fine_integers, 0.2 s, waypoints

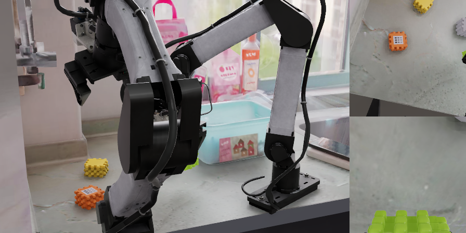R 195 -95 71, 1 -1 -100, 20 -98 1, 54. L 133 172 304, 56 -25 -79, -15 -97 20, 92. Camera -646 738 558, 69 -66 -30, -69 -72 0
19463,-9514,7064,31136,3107,133,5443,13324,17240,30398,27601,-1239,8822,9180

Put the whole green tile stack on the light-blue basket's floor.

21906,-13905,12369,30870,6901,1009,4390,13313,17212,30391,27603,-1235,8818,9180
